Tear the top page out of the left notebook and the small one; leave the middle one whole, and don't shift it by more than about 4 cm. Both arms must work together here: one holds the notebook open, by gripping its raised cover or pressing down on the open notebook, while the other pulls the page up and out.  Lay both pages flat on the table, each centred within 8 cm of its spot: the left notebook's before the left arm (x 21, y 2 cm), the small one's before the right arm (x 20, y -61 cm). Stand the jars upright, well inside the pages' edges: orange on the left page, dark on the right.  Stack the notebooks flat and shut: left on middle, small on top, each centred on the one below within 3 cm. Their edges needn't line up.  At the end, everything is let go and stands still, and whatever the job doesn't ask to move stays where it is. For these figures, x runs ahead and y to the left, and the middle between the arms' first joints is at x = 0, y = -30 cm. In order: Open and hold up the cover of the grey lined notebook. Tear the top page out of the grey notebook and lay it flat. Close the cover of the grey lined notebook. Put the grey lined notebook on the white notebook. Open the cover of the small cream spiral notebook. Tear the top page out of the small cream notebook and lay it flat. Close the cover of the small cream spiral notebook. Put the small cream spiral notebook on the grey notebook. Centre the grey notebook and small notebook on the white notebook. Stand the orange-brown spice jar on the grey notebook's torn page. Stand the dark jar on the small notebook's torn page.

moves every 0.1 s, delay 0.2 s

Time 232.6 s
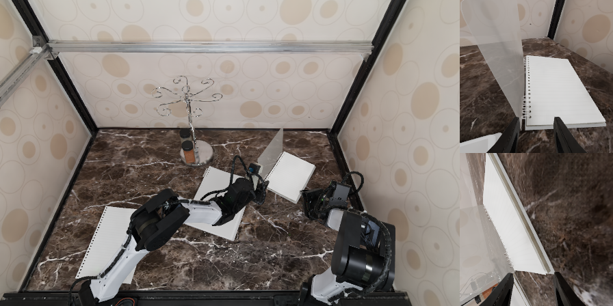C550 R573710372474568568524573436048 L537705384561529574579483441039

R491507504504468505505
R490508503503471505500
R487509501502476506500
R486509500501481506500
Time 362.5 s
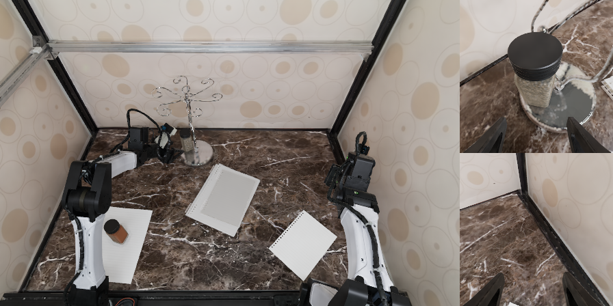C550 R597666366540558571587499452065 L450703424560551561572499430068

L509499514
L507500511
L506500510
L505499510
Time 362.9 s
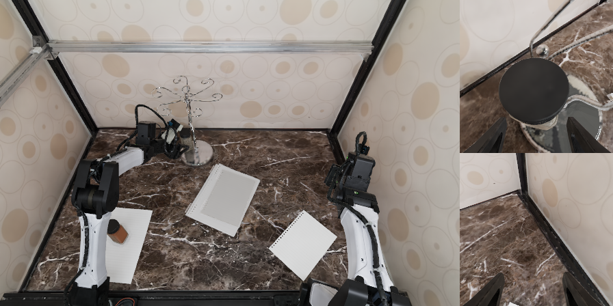C550 R597666366540558571587499452065 L454703429560551561572499430068

L505498509
L506498508
L506498508
L506499508
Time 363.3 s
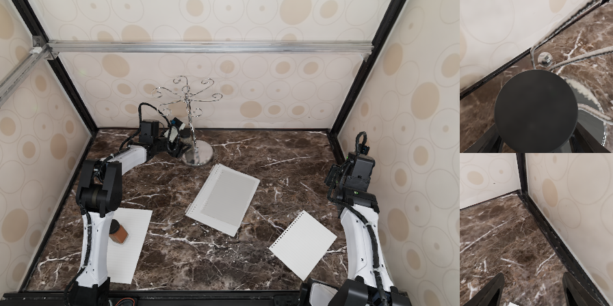C550 R597666366540558571587499452065 L456703431560551562572499431068

L503499506
L501499504
L499498503
L499497503
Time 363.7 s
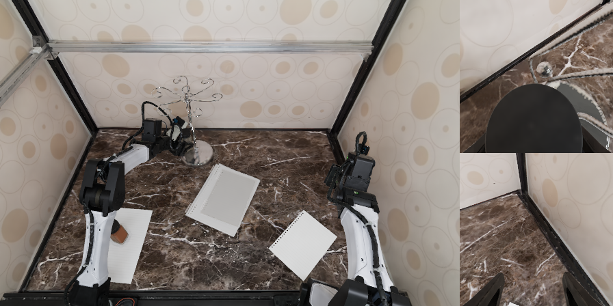C550 R597666366540558571587499452065 L458704432560552561572499431068

L499497503
L499497504
L499497503
hold
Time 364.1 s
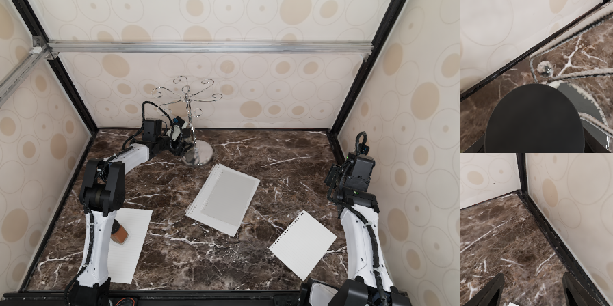C550 R597666366540558571587499452065 L458703433560552561572499431068

hold
hold
hold
hold
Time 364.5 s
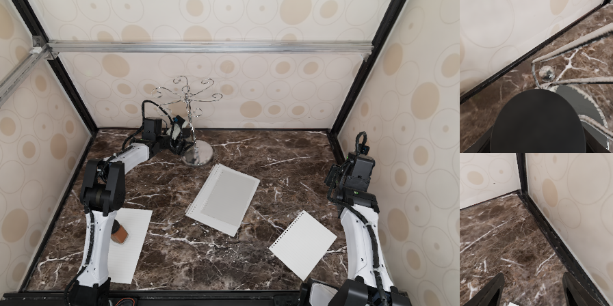C550 R597666366540558571587499452065 L458703433560552561572499431068

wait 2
L500499500500500500492
L500500500500500500492
L500499500500500500484
L500500500500500500484
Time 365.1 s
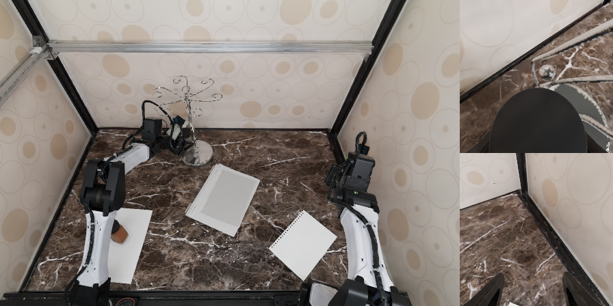C550 R597666366540558571587499452065 L458703433560552561572499431060

L500500500500500500484
L500500500500500500484
L500500500500500500484
L500500500500500500492
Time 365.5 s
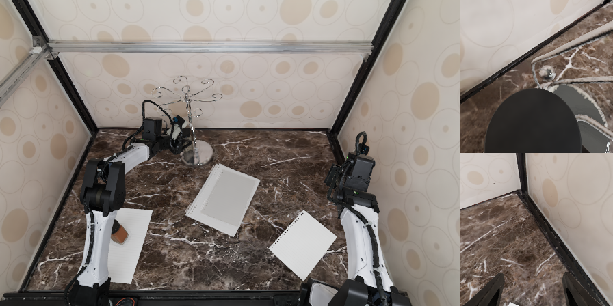C550 R597666366540558571587499452065 L458703433560552561572499431043

L500500500500500500492
L500500500500500500492
hold
hold
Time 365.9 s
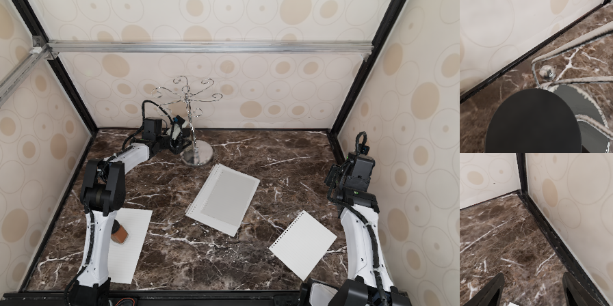C550 R597666366540558571587499452065 L458703433559552561572498431043

hold
L499491499
L497481497
L492473491
L488465486
L479465475
L470465469503501499490
L472465475506501499490
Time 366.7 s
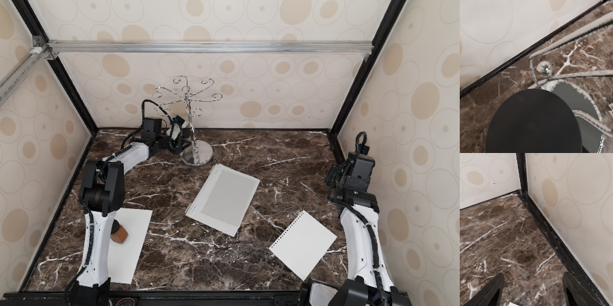C550 R597666366540558571587499452065 L456703429559556559573495432043

L478464473508502498490
L487462468510504498490
L494461467510505498490
L505456468513505497490
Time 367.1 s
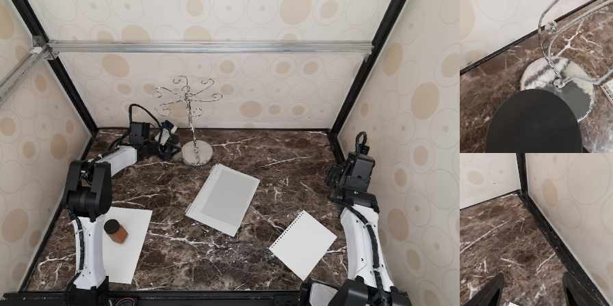C550 R597666366540558571587499452065 L446704419556560557575492435043

L514454470514505497490
L520458465513504497490
L517461478512504497490
L524463480512503497490
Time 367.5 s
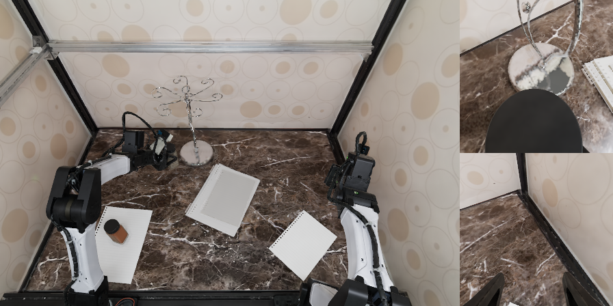C550 R597666366540558571587499452065 L446701406557560557574493433043

L526465481512501497490
L530468473510500498490
L525467480510500497490
L526464484511500497490
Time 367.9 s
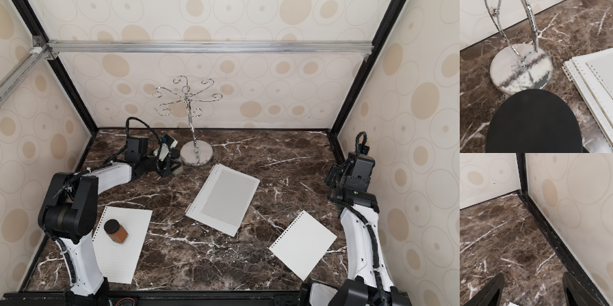C550 R597666366540558571587499452065 L454700397558559556573493431043

L527465486511499497490
L531468481510498497490
L525469486510499497490
L528468486510499496490
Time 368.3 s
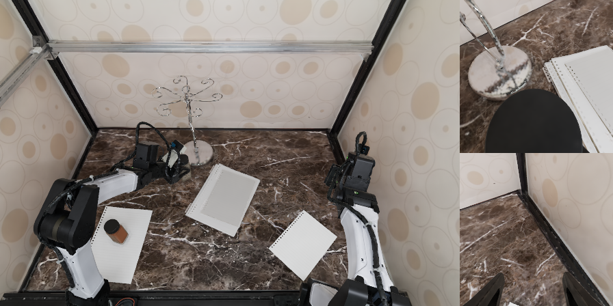C550 R597666366540558571587499452065 L464697391558559556572495431043

L529468488510498496490
L533468485510497496490
L527468489509498496490
L528468488509498495490
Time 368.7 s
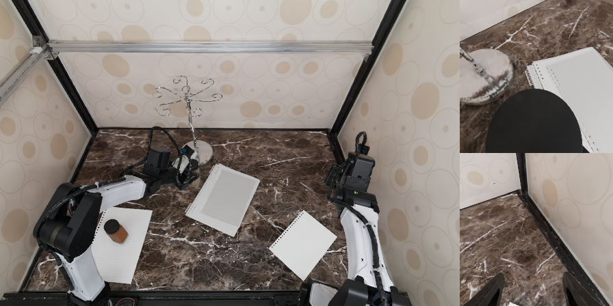C550 R597666366540558571587499452065 L474697385558559556572496430043

L528469489509497495490
L533469487509497495490
L527469489509498495490
L528468489509498494490
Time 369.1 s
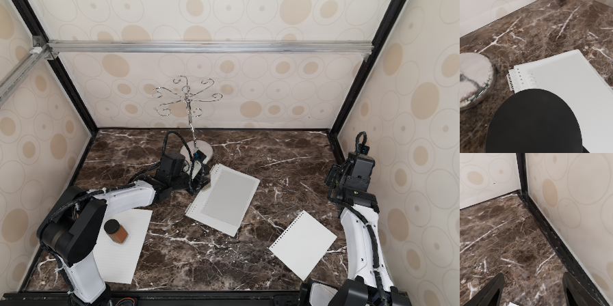C550 R597666366540558571587499452065 L484696379557560556571497430043

L530468490509497494490
L535467489510497494490
L529467494510497494490
L532467495509498493490
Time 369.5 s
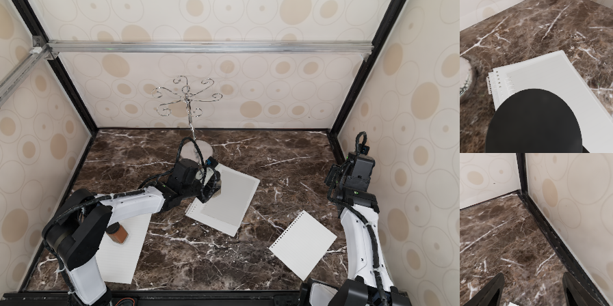C550 R597666366540558571587499452065 L493697372557561556571498430043

L533469496509496493490
L538473493508496493490
L531478495507497494490
L532479493506497494490
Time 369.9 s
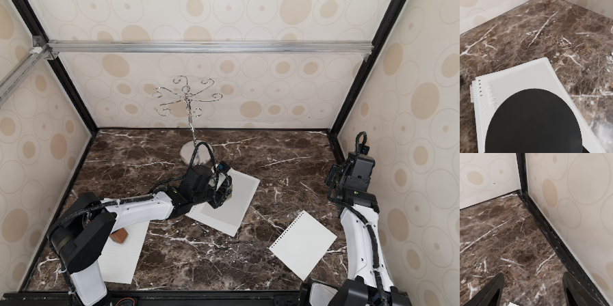C550 R597666366540558571587499452065 L504694367558559557570500429042

L533478494506496494490
L538476492506496494490
L530478494506497494490
L530481490505498495490
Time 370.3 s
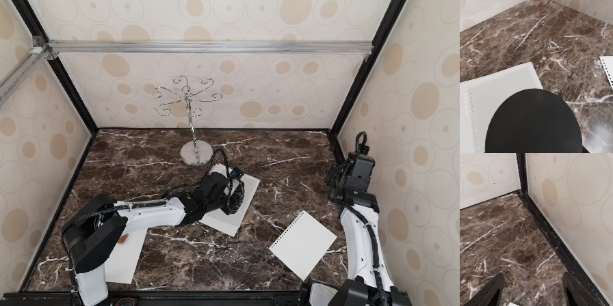C550 R597666366540558571587499452065 L514694362558558558570500429042

L531483490504498495490
L537483489504498495490
L528482493504498495490
L529483489504500495490
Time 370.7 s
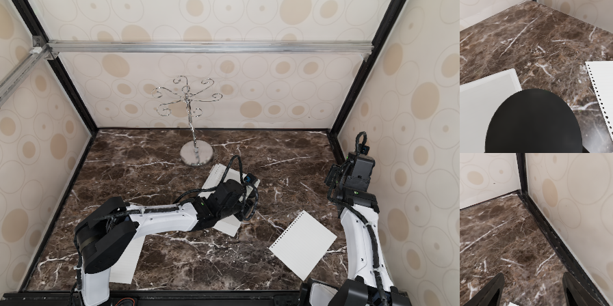C550 R597666366540558571587499452065 L525694357559557557569501428042

L529484489504501495490
L535484488504502495490
L539486484504504495490
L541487480503507495490
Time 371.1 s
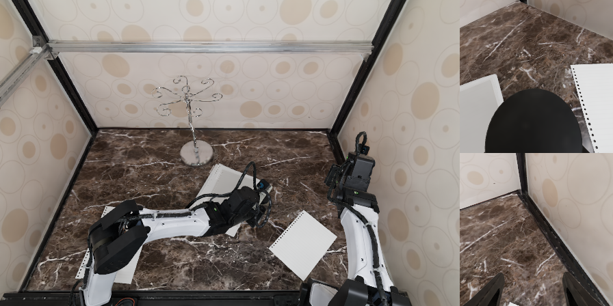C550 R597666366540558571587499452065 L534695352561557555567501426042

L537487482503507495490
L537488482503509495490
L538488480503511495490
L536488480503512495490
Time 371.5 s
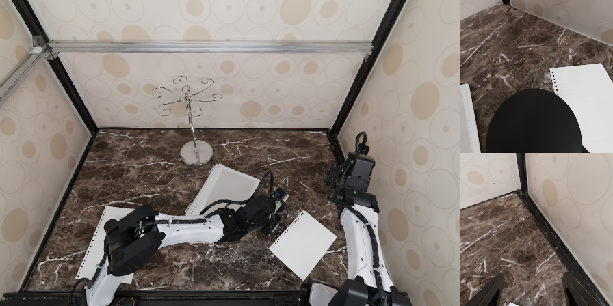C550 R597666366540558571587499452065 L546697346565557551561500421042

L538488477503514495490
L540489475503516495490
L538487478503515495490
L538490476503516495490
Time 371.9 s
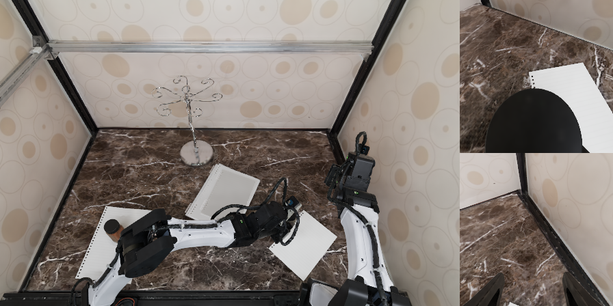C550 R597666366540558571587499452065 L556699340570557543552500415042

L536491476502516495490
L534491478502514495490
L526496483502511495490
L518498488503508495490
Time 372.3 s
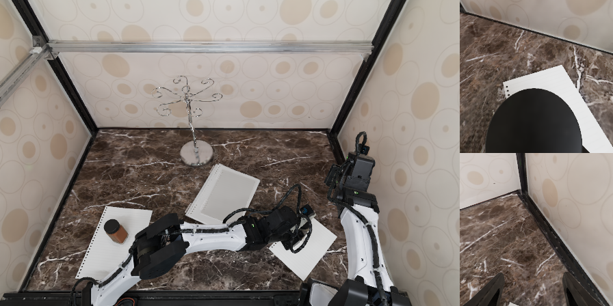C550 R597666366540558571587499452065 L566702334576557533541499409042

L513498492503507495490
L512492495503505494490
L511489497503504493490
L510491498503503493490
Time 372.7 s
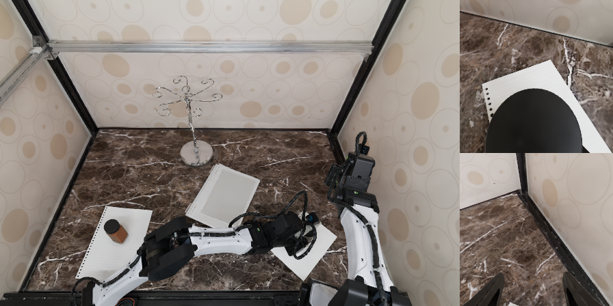C550 R597666366540558571587499452065 L568707331576558529536499407042

L509494497503503494490
L508497497503503495490
L507498497502503495490
L506501497502503496490
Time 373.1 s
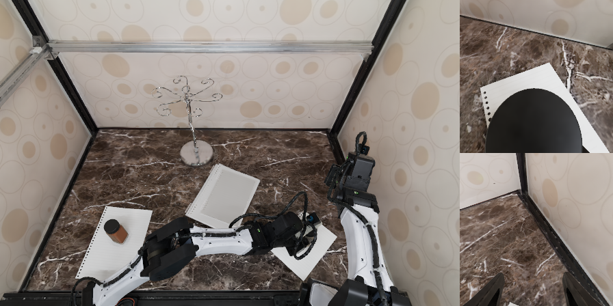C550 R597666366540558571587499452065 L570707331578556529536499407042

L505503496502503497490
L503503496502503497490
L502503496501503498490
L502503495501503498490
